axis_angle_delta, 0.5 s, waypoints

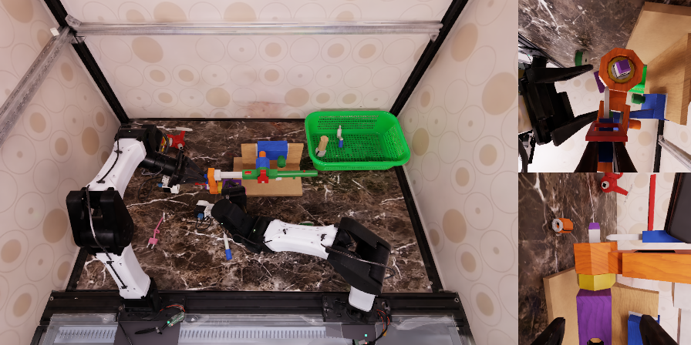R 313 78 149, 87 27 -42, 45 -4 89, 61. L 342 162 198, -5 -86 -52, 99 1 -12, 11. Camera -89 -15 912, 53 0 -85, 0 -100 0

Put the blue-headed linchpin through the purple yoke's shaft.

right position: 0.9 0.5 -1.3; rotation: -0.99 -0.01 0.10 1.0; gripper: 6.2
left position: 0.0 0.0 0.0; rotation: 0.01 -1.00 0.00 0.1; gripper: 0.0
